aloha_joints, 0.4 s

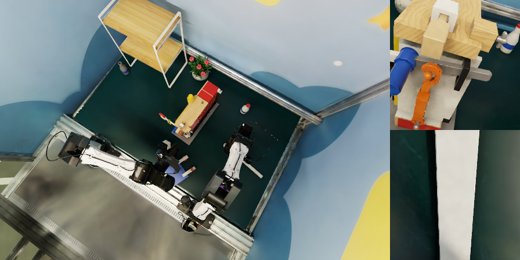R joints 2 118 82 -54 -1 101, 379 -293 14, -1 -1 -100, -99 16 1, 15. L joints -79 105 71 -23 -69 -72, 225 -57 168, 95 -3 -30, 6 -96 28, 14. Camera 183 -180 1007, 18 11 -98, 53 -84 1
[-1.375, 1.830, 1.233, -0.395, -1.206, -1.251, 0.16, 0.038, 2.066, 1.440, -0.948, -0.016, 1.767, 0.17]

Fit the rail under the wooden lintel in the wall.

[-1.375, 1.830, 1.233, -0.395, -1.206, -1.251, 0.15, 0.103, 1.801, 1.251, -0.753, 0.035, 1.590, 0.00]
